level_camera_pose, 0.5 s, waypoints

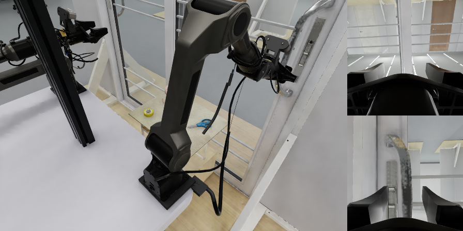R 366 365 657, 70 36 62, -66 -1 75, 55. L -299 298 870, 70 -2 71, -71 -4 70, 86. Camera 1276, 1 66 75, 100 -1 0
R591591414570536562434499575055 L425574468570498571429496570086

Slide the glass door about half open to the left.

R596587418572529563434499575050
